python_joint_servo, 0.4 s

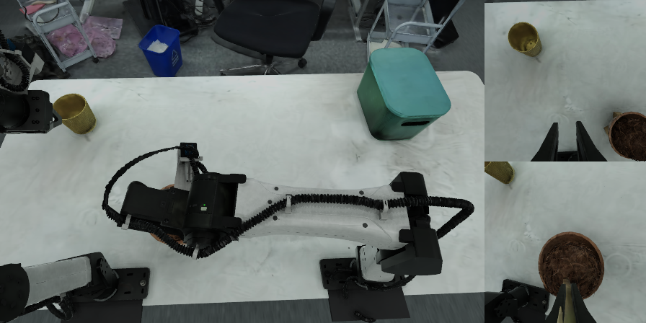R joints 82 105 99 -61 26 75, 135 102 198, 49 29 -82, 9 -95 -29, 6. L joints 11 77 97 -84 6 11, 274 343 295, 45 -3 -89, -3 -100 2, 19. Camera -59 -8 728, 46 -3 -89, -4 -100 1
right.servo_j([1.429, 1.832, 1.729, -1.057, 0.456, 1.314])
right.gripper.move(0.006)
left.servo_j([0.191, 1.337, 1.686, -1.461, 0.111, 0.188])
left.gripper.move(0.019)

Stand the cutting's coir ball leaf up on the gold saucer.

right.servo_j([1.431, 1.833, 1.719, -1.035, 0.454, 1.317])
right.gripper.move(0.000)
left.gripper.move(0.020)
